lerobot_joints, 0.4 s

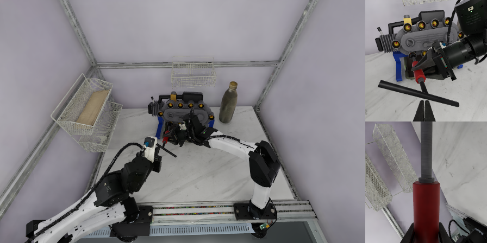R joints 45 108 84 -8 -29 93, 323 136 217, 18 87 -46, -42 -36 -84, 24. L joints -58 37 49 -36 -36 -14, 202 159 307, 88 -32 -34, -35 -94 -1, 0. Camera -118 58 881, 64 -1 -77, -2 -100 0
{"right_j1.pos": 45.3, "right_j2.pos": 108.1, "right_j3.pos": 83.6, "right_j4.pos": -7.5, "right_j5.pos": -29.0, "right_j6.pos": 93.0, "right_grip.pos": 26, "left_j1.pos": -58.0, "left_j2.pos": 37.3, "left_j3.pos": 48.8, "left_j4.pos": -36.4, "left_j5.pos": -35.6, "left_j6.pos": -14.5, "left_grip.pos": 0}

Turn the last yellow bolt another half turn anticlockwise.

{"right_j1.pos": 44.7, "right_j2.pos": 109.0, "right_j3.pos": 84.4, "right_j4.pos": -7.4, "right_j5.pos": -28.7, "right_j6.pos": 93.1, "right_grip.pos": 0, "left_j1.pos": -58.0, "left_j2.pos": 37.3, "left_j3.pos": 48.8, "left_j4.pos": -36.4, "left_j5.pos": -35.6, "left_j6.pos": -14.5, "left_grip.pos": 0}
